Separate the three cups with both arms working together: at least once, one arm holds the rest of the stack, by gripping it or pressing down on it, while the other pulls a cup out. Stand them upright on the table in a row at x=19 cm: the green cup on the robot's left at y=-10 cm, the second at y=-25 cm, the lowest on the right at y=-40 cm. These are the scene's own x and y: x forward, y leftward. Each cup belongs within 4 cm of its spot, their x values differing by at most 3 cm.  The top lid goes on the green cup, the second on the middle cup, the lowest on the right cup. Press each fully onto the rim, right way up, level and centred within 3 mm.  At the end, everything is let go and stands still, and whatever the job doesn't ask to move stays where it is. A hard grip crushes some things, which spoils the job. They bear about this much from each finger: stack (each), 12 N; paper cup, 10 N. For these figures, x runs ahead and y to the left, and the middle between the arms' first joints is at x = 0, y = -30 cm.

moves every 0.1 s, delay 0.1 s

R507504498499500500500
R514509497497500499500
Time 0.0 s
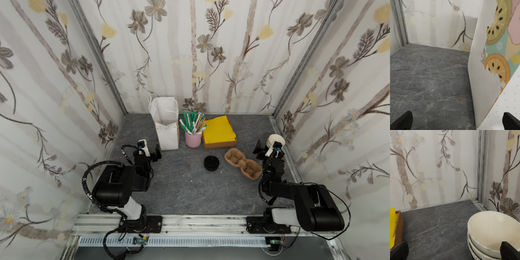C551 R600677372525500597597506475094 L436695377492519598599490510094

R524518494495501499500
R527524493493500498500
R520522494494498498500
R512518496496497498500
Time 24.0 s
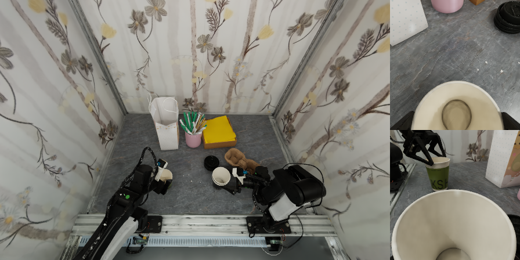C551 R536698330403513520520501598082 L463695331538569562585500447088

hold
L500500500500500500506
L500500500500500500506
L500500500500500500505
hold
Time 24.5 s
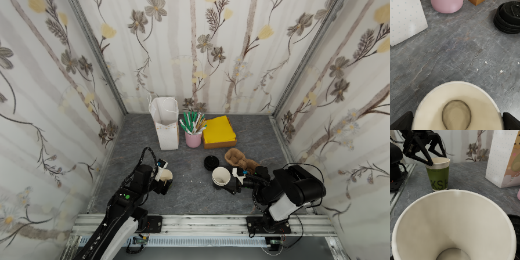C551 R536698330403513520520501598082 L463695331538569562585500447093

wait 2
L499493499
L498486498
L501477497
L503468496500502500500
L518473495500506500500
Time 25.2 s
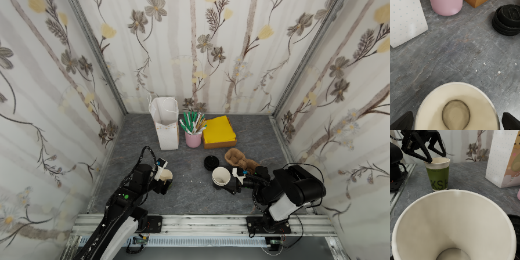C551 R536698330403513520520501598082 L464691331539568562585500447093

L531485492498509501500
L535495491496510502500
L534494496498507502500
L534487502501506501500
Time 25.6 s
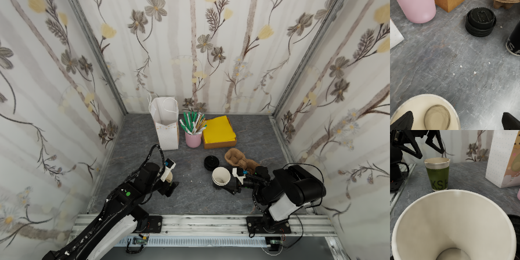C551 R536698330403513520520501598082 L474688326547571552575498434093

L539483504503507500500
L542483504504508499500
L543483504504508498500
L544482504504508498500
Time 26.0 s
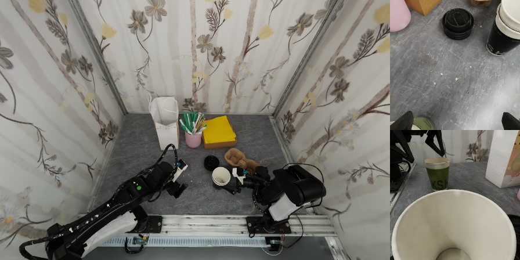C551 R536698330403513520520501598082 L487687324552573544566498425093

L545481504504509497500
L547481503504509497500
L547482501504510497500
L548483501504511497500
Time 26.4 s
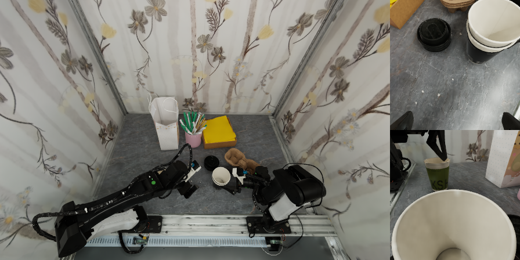C551 R536698330403513520520501598082 L501687323556574537556498417093

L549485502504511497500
L546488502503511498500
L541492504503509498500
L534495506503506498500
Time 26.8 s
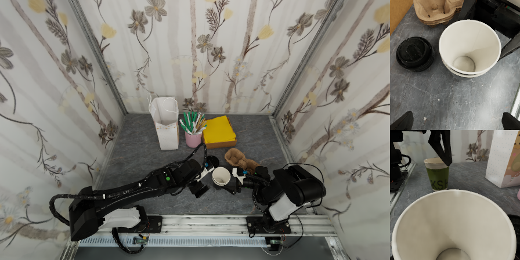C551 R536698330403513520520501598082 L514686323559574531548499412093

L529498507503504498500
L525498506503504498500
L520495506503503497500
L517494505503503497500
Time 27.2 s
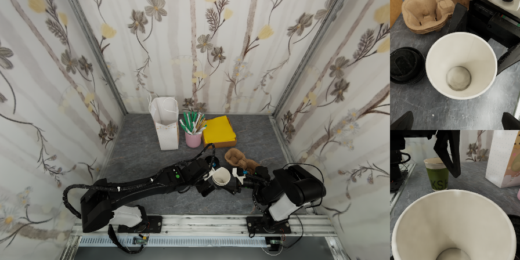C551 R536698330403513520520501598082 L521688325560574529545499411093

L515494505503502498500
L515496505503502498500
L515497505503502499500
L514497505502501499500
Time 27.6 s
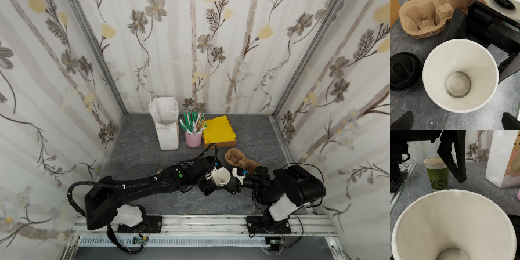C551 R536698330403513520520501598082 L524689326561574529544499410093

L514497505502501499500
L512495504503501498500
L510494503503501498500
L508493502
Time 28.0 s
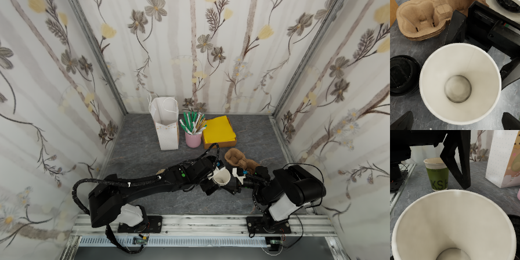C551 R536698330403513520520501598082 L526690327562573529544499410093

L506495502
L505496502
L505496502
L504496502
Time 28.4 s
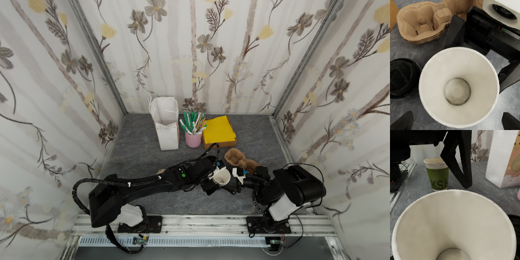C551 R536698330403513520520501598082 L527690327562572529543499410093

L503496502
L502497501
hold
hold
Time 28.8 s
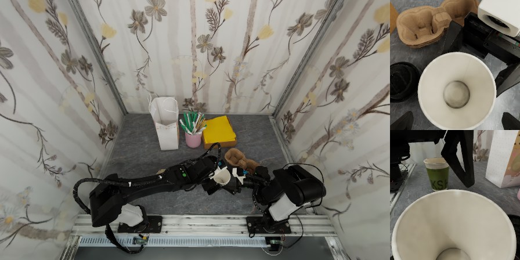C551 R536698330403513520520501598082 L528688327563572529542499409093

hold
hold
hold
L505502504
L511504506
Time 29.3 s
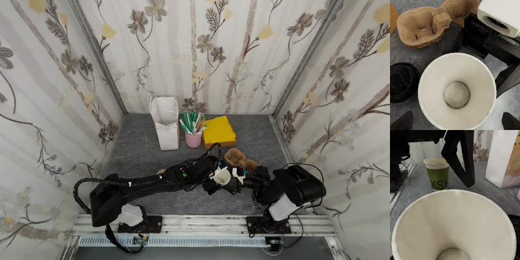C551 R536698330403513520520501598082 L528688327563572530543500409093

L511504506
L511503506
L510500505
L512499506
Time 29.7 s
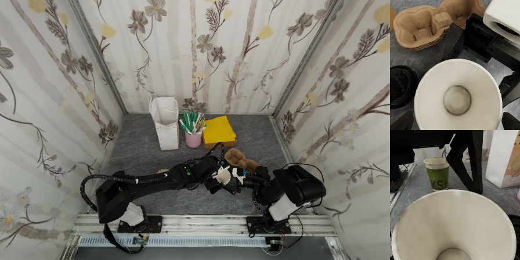C551 R536698330403513520520501598082 L531690329562573529543500410093

L509499504
L508499504
L507500503
L509500504
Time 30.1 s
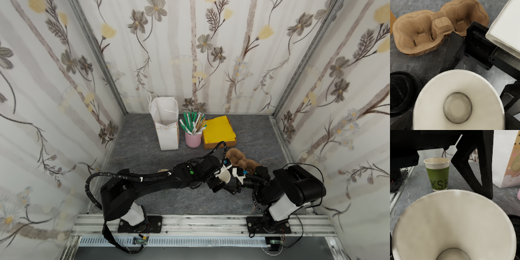C551 R536698330403513520520501598082 L534690330562572529543500410093

L509501504
L507500503
L504499501
L502499500
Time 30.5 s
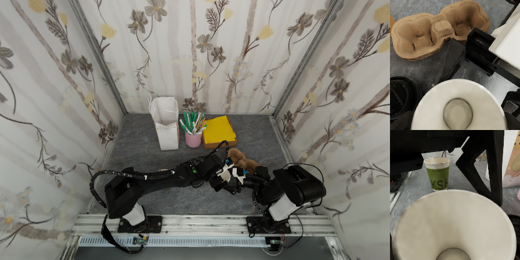C551 R536698330403513520520501598082 L536691331562572529543500410093

hold
hold
L501499500500500500493
L501499500499500500493
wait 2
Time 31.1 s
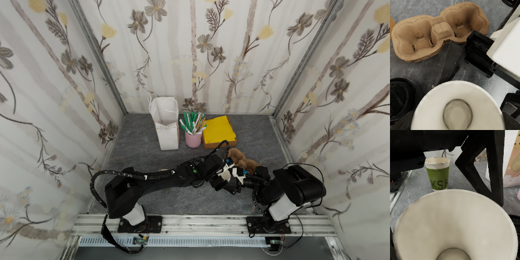C551 R536698330403513520520501598082 L537690331563572530543500409088

hold
hold
L499493499500500498500
L498486499500500497500
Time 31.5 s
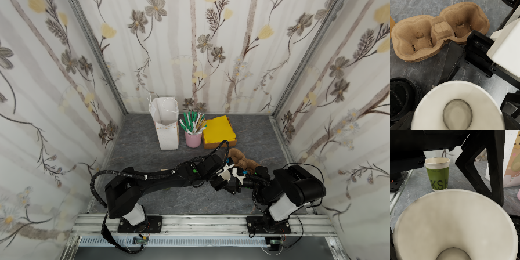C551 R536698330403513520520501598082 L537690331562572529543500409088

L495478499501500495500
L493470499501500494500
L491464498501500492500
L490463497501500491500
L490464498500500494500
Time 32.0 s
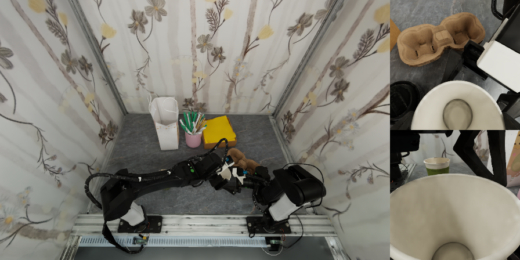C551 R536698330403513520520501598082 L537684331566569530542500409088

L489466499499500496500
L491462499498500501500
L491458498498500504500
L491460498497500507500
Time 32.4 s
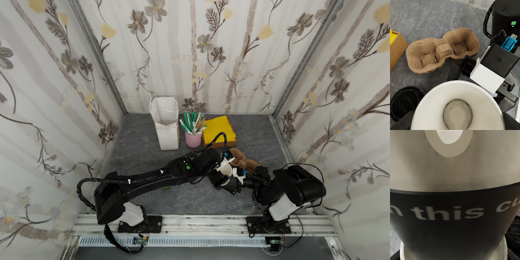C551 R536698330403513520520501598082 L536672331569566531542499409088

L490469496496500510500
L488493495496500512500
L487511495495500511500
L486520496496500510500
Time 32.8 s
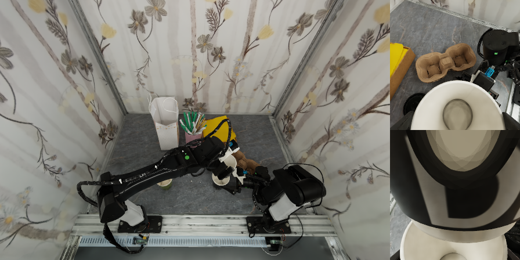C551 R536698330403513520520501598082 L537658332568567531542499409088

L489515497497500507500
L492510499499500505500
L494507499499500503500
L495506499
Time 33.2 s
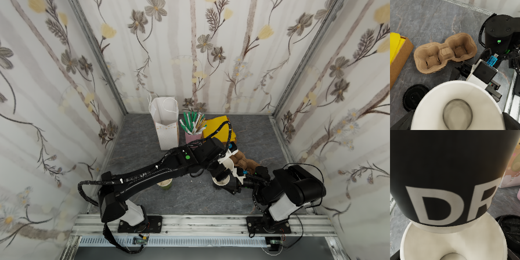C551 R536698330403513520520501598082 L535661331564571529542499409088

L497504500
L497504499
L498503499
L499502499
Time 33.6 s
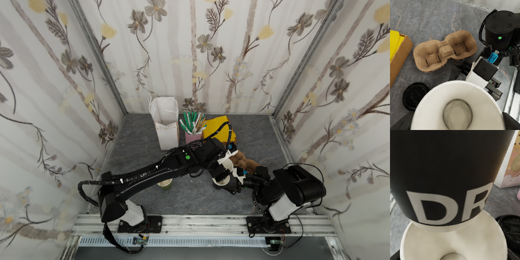C551 R536698330403513520520501598082 L534662330563572529542499409088

hold
hold
hold
R500500500500500500512 L490498500500498500500
R500500500500500500512 L481498500500497500500
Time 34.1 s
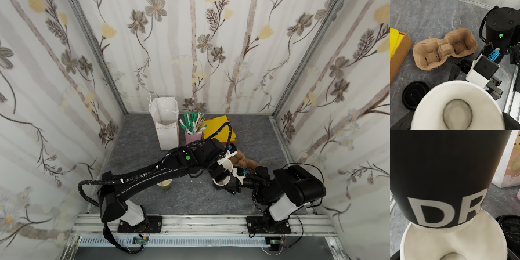C551 R536698330403513520520501598084 L534663330563573528542499409088

R500500500500500500508 L467497500501495499500
L457494501501494498500
L459493502501494498500
R506500499 L462501501501494499500
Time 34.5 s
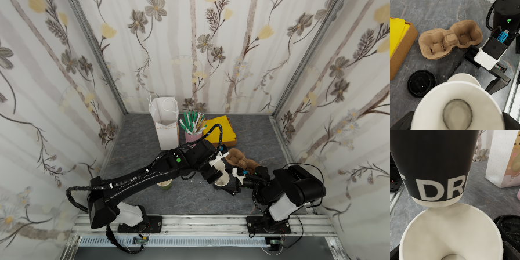C551 R536698330403513520520501598093 L524663330561573531546499411088

R511499498 L464512500501495500500
R514499496 L463520500500495500500
R516496495 L471524502502496499500
R517495492497498499500 L480525504503497497500
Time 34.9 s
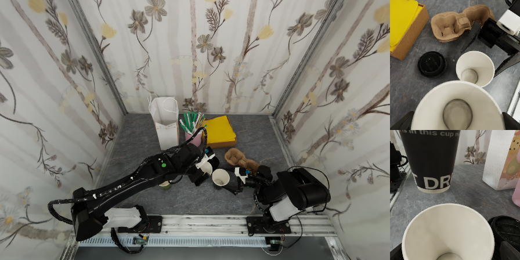C551 R539696330403512521521498598093 L510669329557574534551500414088

R519494491496498499500 L487530504504498496500
R513500492494498499500 L495517505504499495500
R512494493491498499500 L497515506504499494500
R513486495490499499500 L497515507505499493500
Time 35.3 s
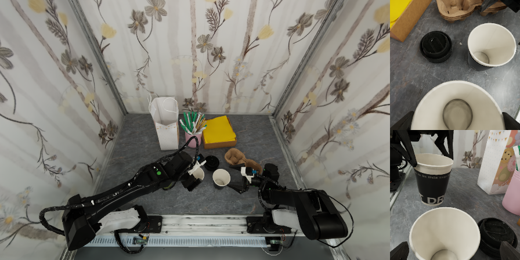C551 R544691330403511522521493597093 L503681328555576536554501416088

R516474498492500499500 L494522506504499494500
R523478500490506497500 L497525504504500495500
R529489500485512496500 L503522505504501494500
R522501496484511497500 L507509506504501494500
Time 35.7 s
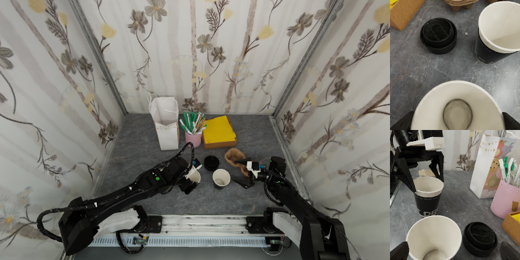C551 R550680334405513528526489596093 L499692328554575538555502417088

R520504497486513497500 L509502507504501494500
R522505501487516496500 L508501506503501495500
R531500510489522494500 L506503504502500496500
R535496514491525492500 L505501503501500497500
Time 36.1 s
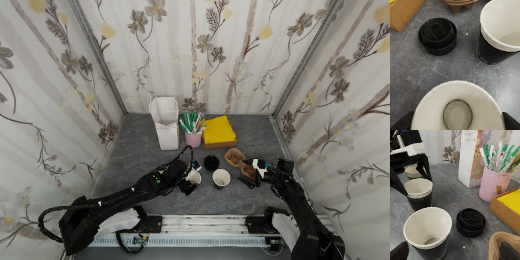C551 R558679335411519541541497591093 L500695329557572540555502417088

R535497515490525492500 L504500502
R535499514488526493500 L503500502
R535499515487526495500 L503500502
R533500514487524496500 L503500502
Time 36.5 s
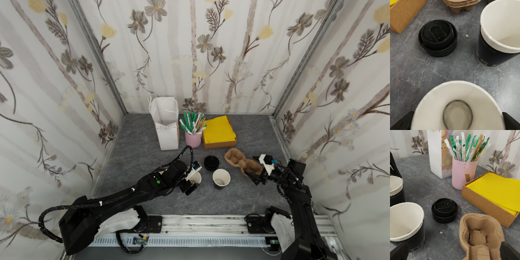C551 R569676340425528561562495578093 L500695329558571540555502417088

R526500511489520497500 L502500501
R523501509490517498500
R520500507491516498500
R520499507492514498500
